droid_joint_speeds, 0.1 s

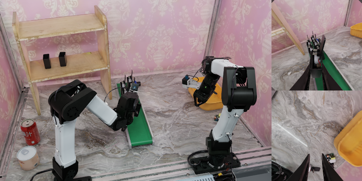R joints -11 79 60 -59 -10 -52, 270 -329 116, 22 13 -97, 66 -75 5, 32. L joints -57 100 42 40 -41 2, 325 -6 137, 94 -26 -24, -32 -92 -24, 28. Camera -587 152 852, 80 -16 -58, -20 -98 0

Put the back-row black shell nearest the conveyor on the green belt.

[-0.60, 0.09, -0.03, 0.03, -0.10, -0.74, 0.67, -0.07, 0.24, 0.19, 0.01, -0.39, -0.59, 0.77]
